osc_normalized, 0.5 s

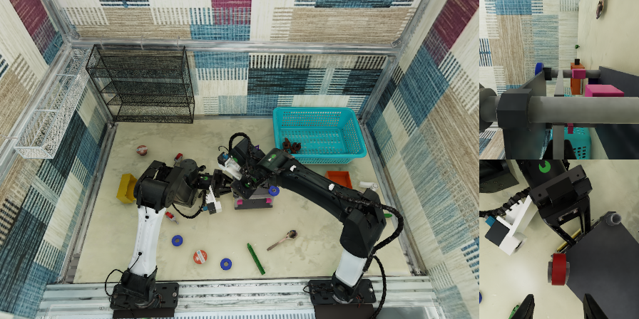R 287 9 175, 27 30 -92, 78 -63 2, 41. L 342 16 81, -18 -98 0, 1 -1 -100, 6. Camera -168 33 982, 57 -3 -82, -2 -100 1

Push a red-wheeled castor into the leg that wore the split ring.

[0.024, 0.045, -0.098, 0.011, 0.002, -0.068, 0.13, 0.000, 0.000, 0.004, 0.002, -0.008, 0.000, 1.00]
